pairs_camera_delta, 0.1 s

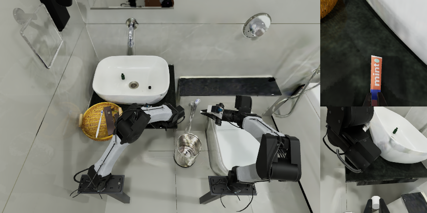R 217 30 874, -86 -11 49, 22 -96 18, 10. L -59 60 1031, -58 -7 81, 57 -75 34, 8. Camera 905, -1 -56 -83

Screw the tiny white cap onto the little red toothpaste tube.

R: position x=+0 y=+0 z=+0 rotation rx=+0.1 ry=+0.0 rz=+0.0 grip=-8 | L: position x=-1 y=+15 z=-27 rotation rx=-2.9 ry=-1.7 rz=+2.9 grip=-8
